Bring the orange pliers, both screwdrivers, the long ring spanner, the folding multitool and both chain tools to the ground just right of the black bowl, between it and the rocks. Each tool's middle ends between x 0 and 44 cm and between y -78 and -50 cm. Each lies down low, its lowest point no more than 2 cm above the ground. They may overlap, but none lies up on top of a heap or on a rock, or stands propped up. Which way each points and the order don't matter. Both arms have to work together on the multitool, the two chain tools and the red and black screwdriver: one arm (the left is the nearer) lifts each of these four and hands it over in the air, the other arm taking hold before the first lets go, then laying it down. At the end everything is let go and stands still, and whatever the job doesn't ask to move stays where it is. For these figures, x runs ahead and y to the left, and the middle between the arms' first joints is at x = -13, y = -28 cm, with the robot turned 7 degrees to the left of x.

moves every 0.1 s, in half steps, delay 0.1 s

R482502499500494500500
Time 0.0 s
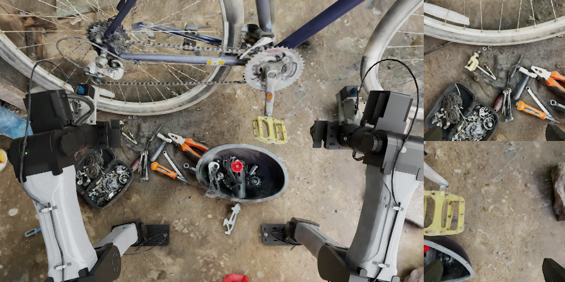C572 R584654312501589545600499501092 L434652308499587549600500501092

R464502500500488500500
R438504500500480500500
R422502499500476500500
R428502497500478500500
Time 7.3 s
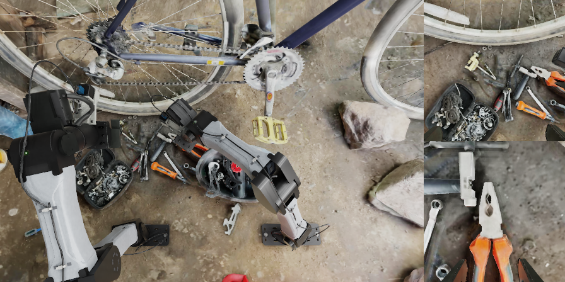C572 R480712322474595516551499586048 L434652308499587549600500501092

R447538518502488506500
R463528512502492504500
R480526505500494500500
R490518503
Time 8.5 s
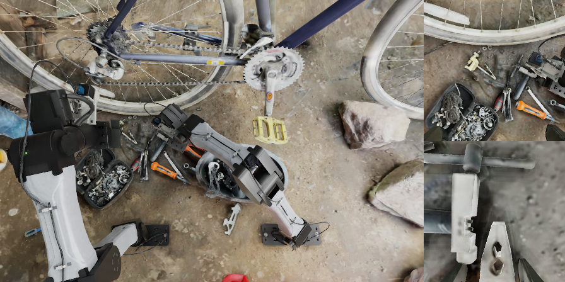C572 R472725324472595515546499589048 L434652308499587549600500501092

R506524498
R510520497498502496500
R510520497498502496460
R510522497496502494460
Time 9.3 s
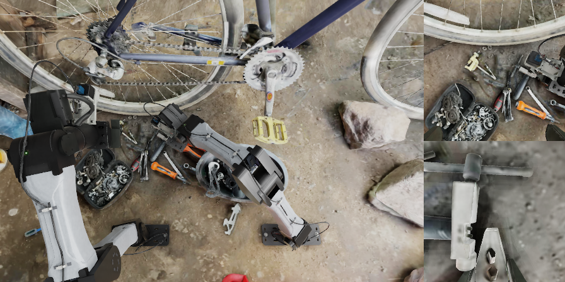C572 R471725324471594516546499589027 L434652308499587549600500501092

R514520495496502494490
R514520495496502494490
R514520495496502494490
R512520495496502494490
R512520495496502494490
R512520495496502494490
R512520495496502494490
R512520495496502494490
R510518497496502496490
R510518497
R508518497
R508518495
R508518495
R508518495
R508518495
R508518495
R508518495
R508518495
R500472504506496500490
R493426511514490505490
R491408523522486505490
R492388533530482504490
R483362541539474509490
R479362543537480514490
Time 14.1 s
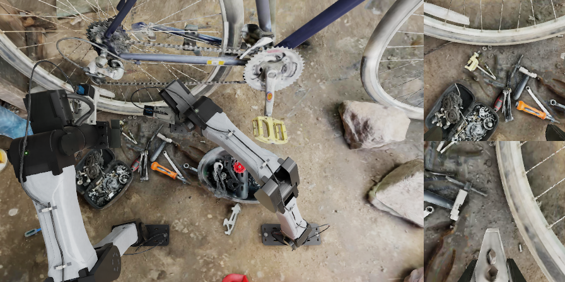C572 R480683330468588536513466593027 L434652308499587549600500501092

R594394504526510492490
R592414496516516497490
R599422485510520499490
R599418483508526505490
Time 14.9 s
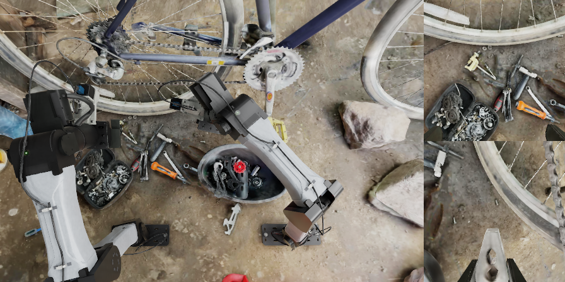C572 R504668327477587545525461589027 L434652308499587549600500501092

R575454481503524508490
R573454475501524512490
R576464465497524514490
R587472458491526515490
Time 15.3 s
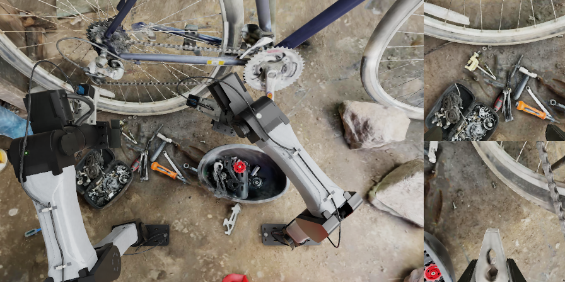C572 R515664324481588544536464586027 L434652308499587549600500501092

R589470458493528516490
R587474458495530516490
R585480456493530516490
R562484466495522512490
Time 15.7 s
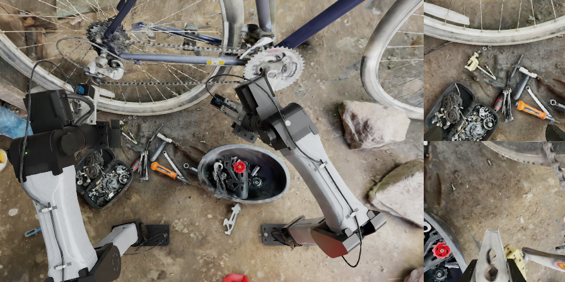C572 R530662319484589543550470581027 L434652308499587549600500501092

R560490468497522512490
R566496466495524512490
R582500463493528513490
R560492470497522512490
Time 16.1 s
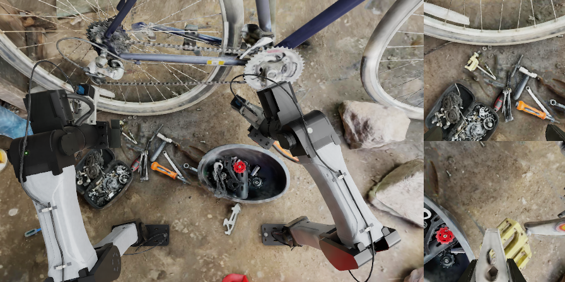C572 R541663315487590541561475575027 L434652308499587549600500501092

R556496468499518510490
R560504466499516508490
R578510463496518506490
R554502470500512506490
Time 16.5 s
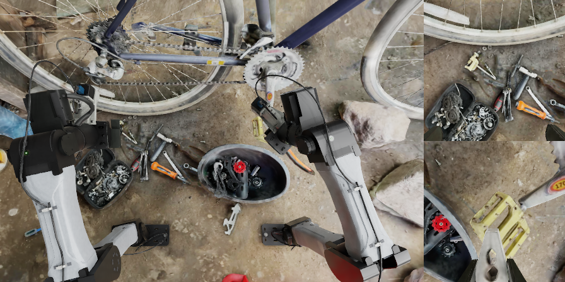C572 R552664312489591540570478568027 L434652308499587549600500501092

R552504470500510506490
R558512470500514506490
R574518469498518506490
R550510475500512504490
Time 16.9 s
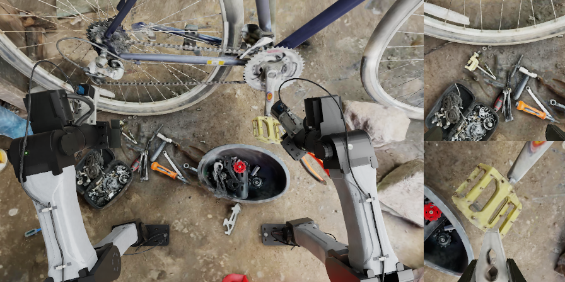C572 R564666309493592539578481560027 L434652308499587549600500501092

R549510481504510504490
R555516482504512504490
R571520483506518504490
R573522483506518504490
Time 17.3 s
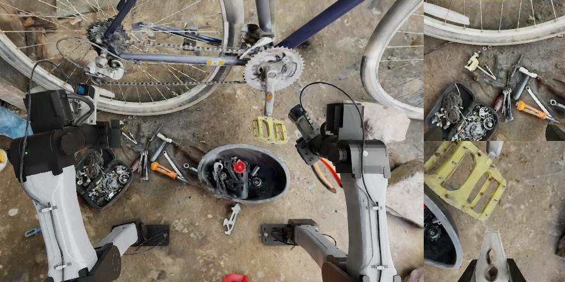C572 R575669307497592540584481551027 L434652308499587549600500501092

R569526481504516504490
R567530480502516504490
R541520485502508504490
R541524487502508504490
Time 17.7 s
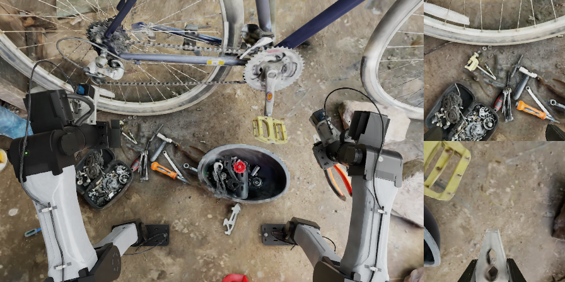C572 R588674304501592539590482539027 L434652308499587549600500501092

R548530491502510504490
R561542488498516504490
R543536489498510504490
R544540491496512506490
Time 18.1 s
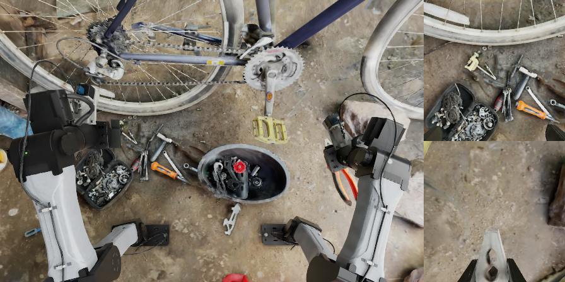C572 R597679303505592538594482530027 L434652308499587549600500501092

R548548491497514510490
R559556488495518510490
R543548489497512510490
R539548487497512510490
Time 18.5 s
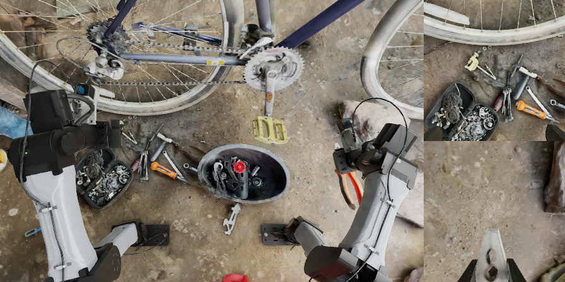C572 R607686302506594535597486520027 L434652308499587549600500501092

R541552487497514510490
R549562483497520512490
R537552484497516512490
R535552480497516512490
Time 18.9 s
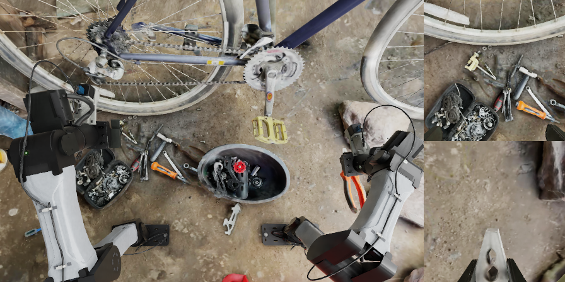C572 R616695299506595531599490510027 L434652308499587549600500501092

R537556482499516510490
R543566477499520512490
R525554478499514512490
R521554479499514512490
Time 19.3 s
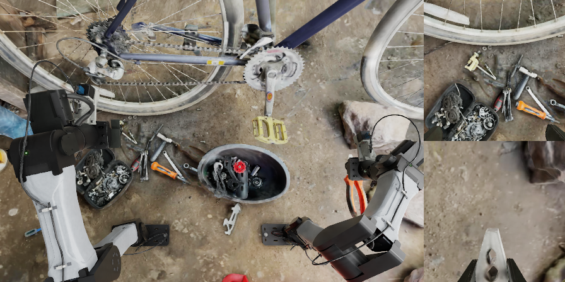C572 R624703296506596529600494499027 L434652308499587549600500501092

R523558478501516512490
R524562476499516512490
R512564475497514512490
R505554484501510510490
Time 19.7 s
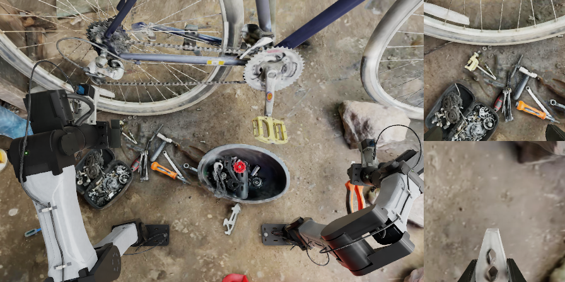C572 R630712293505596527600497491027 L434652308499587549600500501092

R501548486501508508490
R495532488501506508490
R490528495501504508490
R488526501502502506490
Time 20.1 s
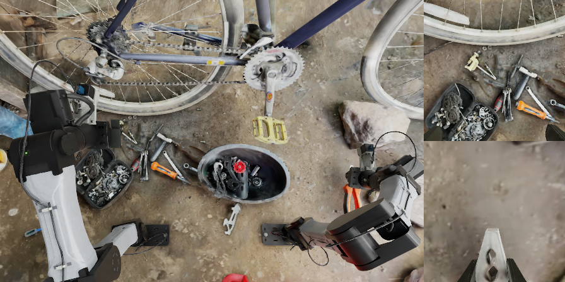C572 R631717292505596526599498489027 L434652308499587549600500501092

R486528501502502506490
R482524499501502508490
R484522499502502506490
R488522501502502506490
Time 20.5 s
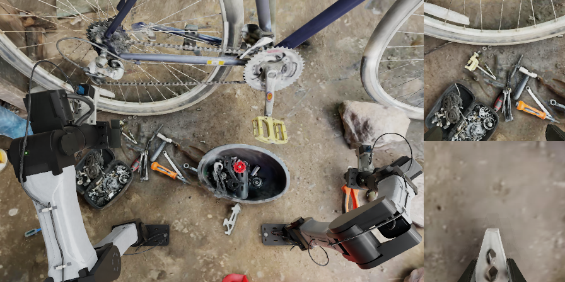C572 R631720292505596526599498489027 L434652308499587549600500501092

R486524499502502506490
R486520499501502508490
R486514499502502506490
R490508503502502504490
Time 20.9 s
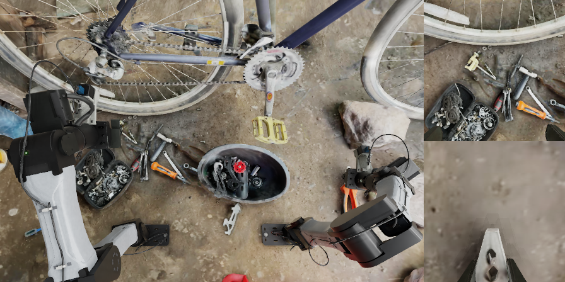C572 R631722292505596526599498489027 L434652308499587549600500501092

R490506503
R490506503502502506490
R490506501502502506490
R490506501502502506490
R490504503502502504490
R490504503
R490504503502502504490
R490504503502502504490
R490504503502502504490
R490504501502502504490
R490504501
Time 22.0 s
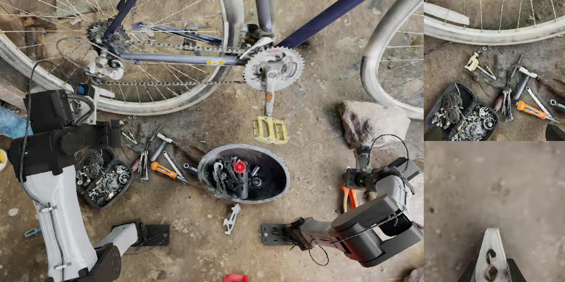C572 R631723292505596526599498488027 L434652308499587549600500501092

R488506501
R488504501
R488504501502500506517 L492500499500496500500
R488504501502500506517 L484500495500492500500
R488504501502500506515 L467500492500486500500
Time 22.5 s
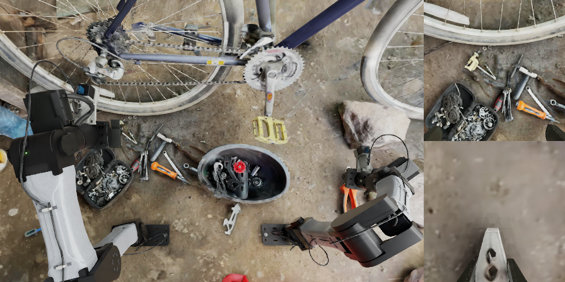C572 R631722292505596526599498488042 L434652308499587549600500502092

R490504501 L453500487500480500500
R494476502504500500500 L445500484500478500500
R498446504506500496500 L445500482500476500500
R505428510510500493500 L451500483500480500500
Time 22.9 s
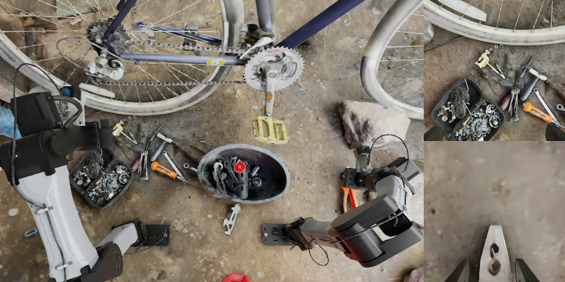C572 R629722291503597525599501487043 L426652306493587548599500514092

R499408520511496489500 L455500481500480500500
R486404525509494491500 L453500479500480500500
R476414526508492493500 L459500481500482500500
R464422524506490494500 L463500480500484500500
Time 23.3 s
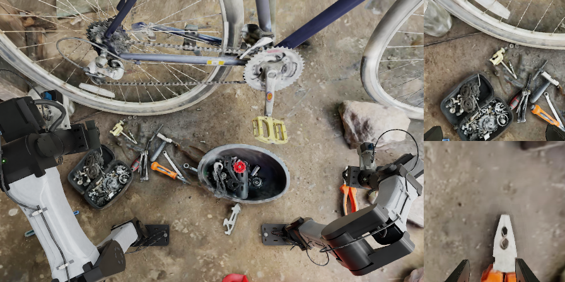C572 R626710293504596527599499490043 L418652303488587547597500525092

R449430521504488494500 L469500482500486500500
R441430520504486494500 L469500482500486500500
R439434516503486492500 L473500484500488500500
R439440514503486492500 L477500485500488500500
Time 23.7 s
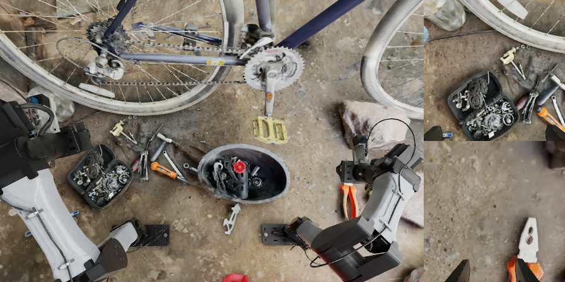C572 R615701295500596527600500499043 L413652300484587546594500533092

R435444512501484492500 L479500487500490500500
R458456509502490494500 L485500491500492500500
R458458507504490494500 L487500493
R448458503502488494500 L489500493500494500500
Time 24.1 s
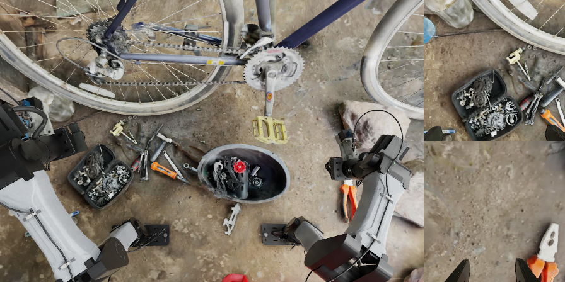C572 R605696296498597526600500508043 L411652299482587546593500536092

R430452505502484494500 L487500493
R456458507506490494500 L490500495
R456460505506492496500 L492500497
R446462502502488496500 L496500498
